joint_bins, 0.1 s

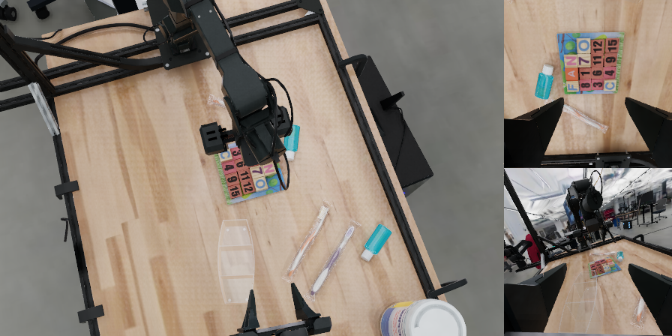R joints -5 0 -1 1 0 17, 26 -216 185, 11 99 -1, 95 -11 -28, 80. L joints 12 109 94 -76 1 14, 69 114 128, -1 3 -100, -100 3 1, 79. Camera -28 -254 1156, 9 28 -96, 96 -29 0

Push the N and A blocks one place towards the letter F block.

done
